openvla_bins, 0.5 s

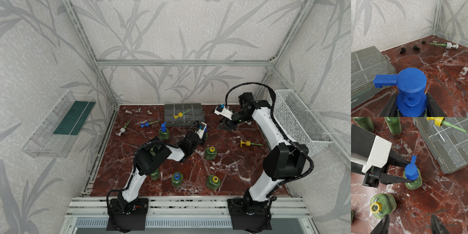R 255 43 817, -57 34 75, 41 -67 62, 47. L 178 86 913, 58 -50 64, 81 45 -38, 32. Camera 886, -1 -64 -77

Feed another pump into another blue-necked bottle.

128 128 128 128 128 128 127 128 132 133 128 128 128 0
